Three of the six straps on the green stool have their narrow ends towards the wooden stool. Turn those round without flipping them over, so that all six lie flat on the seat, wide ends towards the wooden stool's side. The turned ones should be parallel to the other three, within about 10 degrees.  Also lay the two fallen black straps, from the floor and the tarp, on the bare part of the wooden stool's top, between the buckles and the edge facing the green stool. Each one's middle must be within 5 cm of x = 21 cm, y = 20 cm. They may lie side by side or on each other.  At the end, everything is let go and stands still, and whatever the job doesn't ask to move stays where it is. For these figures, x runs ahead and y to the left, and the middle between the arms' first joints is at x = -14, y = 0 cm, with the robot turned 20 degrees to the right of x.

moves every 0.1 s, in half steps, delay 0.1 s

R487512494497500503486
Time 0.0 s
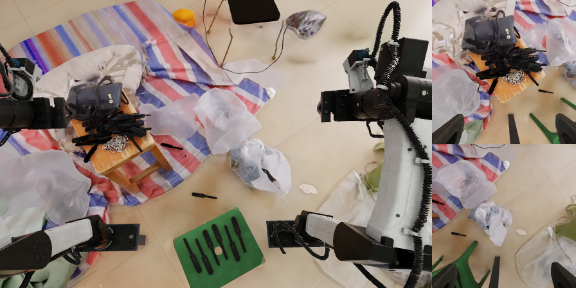C567 R577634332498589546600500505094 L400635326500587549600499502094

R475524488492500504486
R445554470484500510479
R417570457479500512485
R403582441477500512478
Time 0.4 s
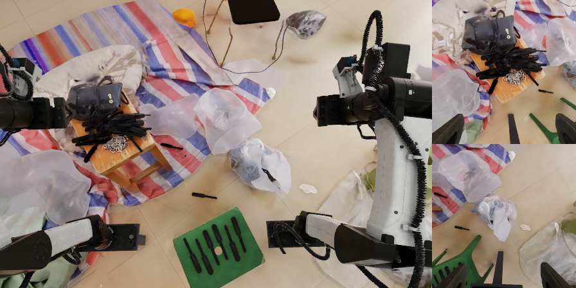C567 R571642330493592538600504508070 L400635326500587549600499502094

R403582437479502512485
R406586434480504508479
R408588434479504506486
R410588433480504502487
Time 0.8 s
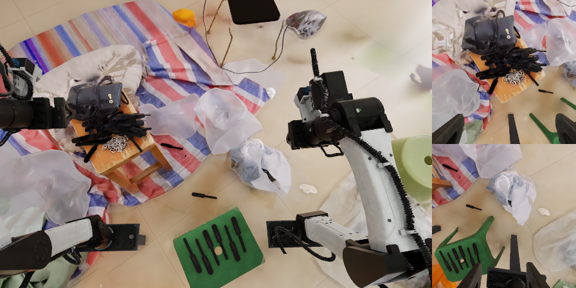C567 R553658319487597521598511514042 L400635326500587549600499502094

R413588432483504501494
R419588425486502498500
R422588422489502496500
R425586419491502495500
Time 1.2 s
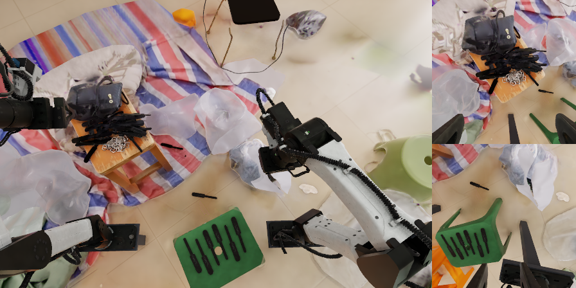C567 R538675305488599506597511520033 L400635326500587549600499502094

R428588416491502495500
R437590410494500494500
R442596406495500490500
R453598399499500491500
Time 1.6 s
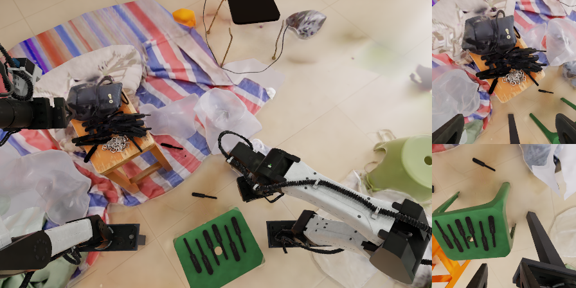C567 R526690288492600498595508529033 L400635326500587549600499502094

R462596397502502492500
R481596397506502496500
R496596396506502496500
R507578420507504498500
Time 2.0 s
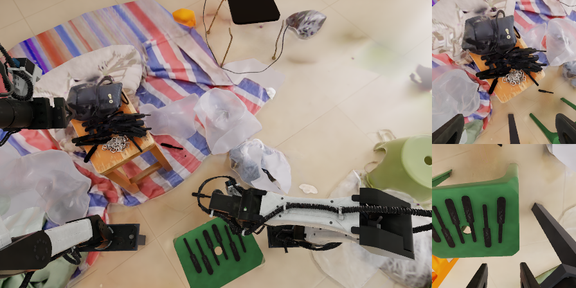C567 R522706269498600495592504539033 L400635326500587549600499502094

R510558444506508500500
R493544477508512502500
R480542496506512502500
R474546502506510500500
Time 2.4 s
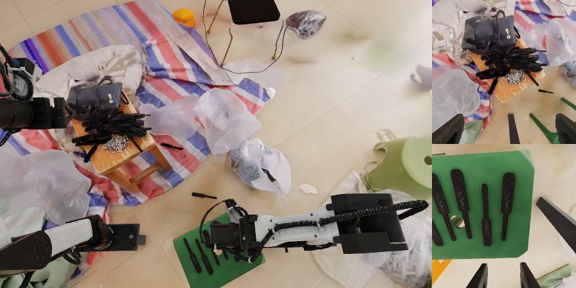C567 R522716258499600496592503540033 L400635326500587549600499502094

R473544504506506500500
R475540505506504500500
R473534504
R473526504
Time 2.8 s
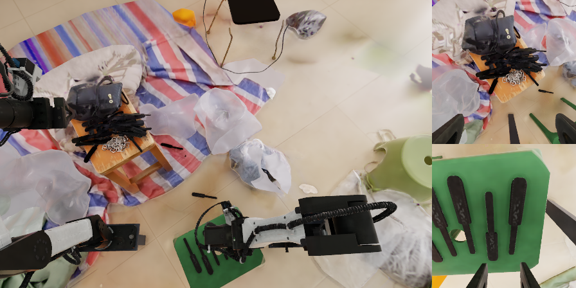C567 R519723258500600496593501538033 L400635326500587549600499502094

R473520504
R473512504
R478508503
R486502504
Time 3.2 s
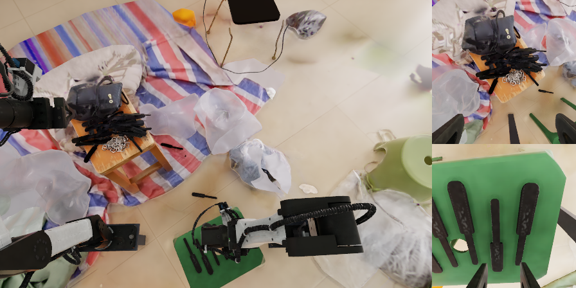C567 R516727258499600496593502538033 L400635326500587549600499502094

R492500506
R494498504
R496498505
R496498505
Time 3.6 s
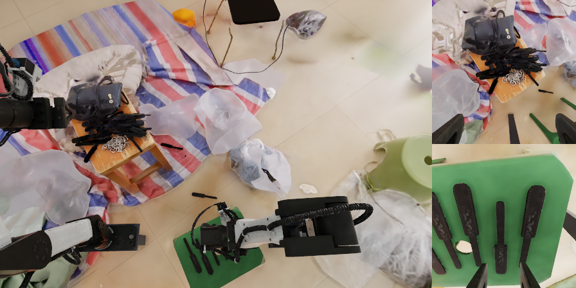C567 R515728258498600496593503538033 L400635326500587549600499502094

R499498504
R505498504
R510500503
R512500502
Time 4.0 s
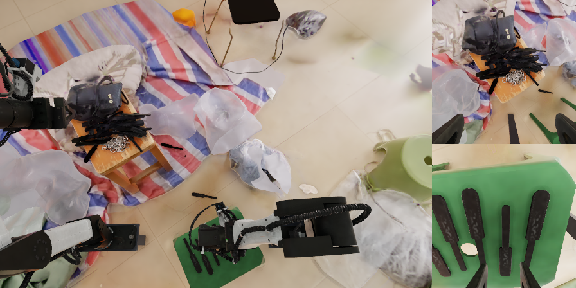C567 R513728258497600498593503537033 L400635326500587549600499502094

R510500501
R508500501
R504500499
hold
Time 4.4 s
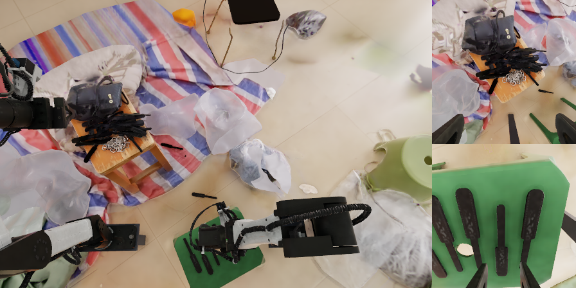C567 R515727259499600499593501537033 L400635326500587549600499502094

hold
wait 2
R495514503499500502495
R492528506499500502495
R487534506499500502495
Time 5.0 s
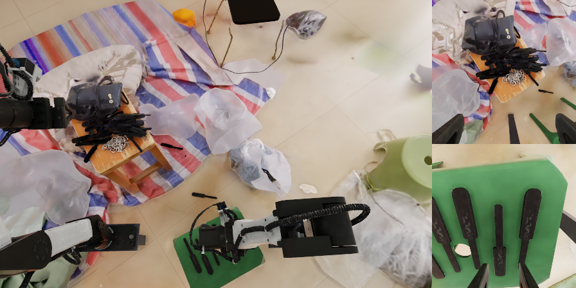C567 R515728259501600499593500537029 L400635326500587549600499502094

R481532507498500506500
R477522505499500510500
R475516505498500512500
R477514505499500510500
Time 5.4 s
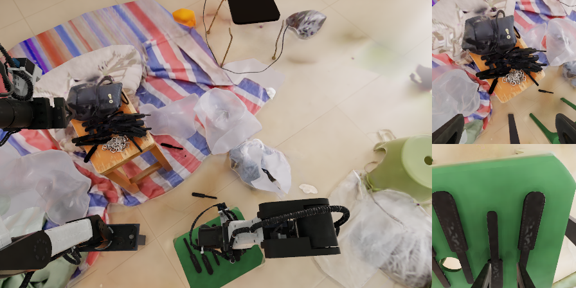C567 R516733259503600499593497537026 L400635326500587549600499502094

R484516505498500508500
R487518506498500508500
R486518506498500508500
R486516504498500508500
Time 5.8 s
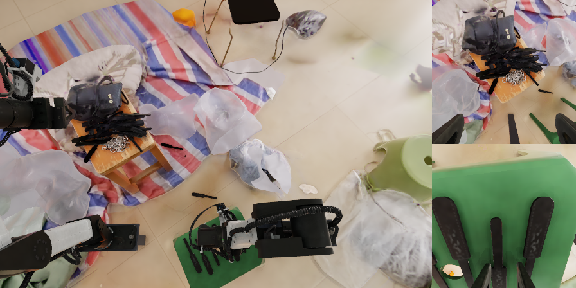C567 R515735259502600499593498536026 L400635326500587549600499502094

R491516503498498506500
R491512503498498506500
R491510503498498506500
R491506503498498506500
